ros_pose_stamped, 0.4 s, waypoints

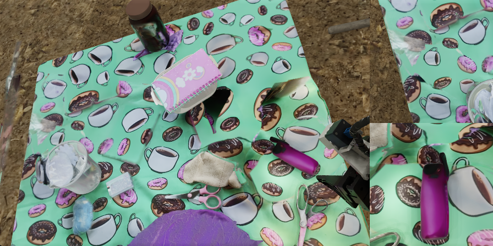R 271 -220 72, 39 73 -56, 87 -49 -4, 61. L 278 449 310, 47 1 -88, -1 -100 -1, 93. Camera -1 -204 724, 45 35 -82, 17 -94 -30
right_pose: {position: {x: 0.2714, y: -0.2200, z: 0.0718}, orientation: {x: -0.767, y: -0.437, z: -0.397, w: 0.250}}
right_gripper: {position: 0.0614}
left_pose: {position: {x: 0.2781, y: 0.4487, z: 0.3101}, orientation: {x: -0.971, y: 0.004, z: -0.241, w: 0.005}}
left_gripper: {position: 0.0932}

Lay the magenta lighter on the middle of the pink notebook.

right_pose: {position: {x: 0.2969, y: -0.1777, z: 0.0416}, orientation: {x: -0.763, y: -0.439, z: -0.405, w: 0.248}}
right_gripper: {position: 0.0624}
left_pose: {position: {x: 0.2780, y: 0.4487, z: 0.3101}, orientation: {x: -0.971, y: 0.004, z: -0.241, w: 0.005}}
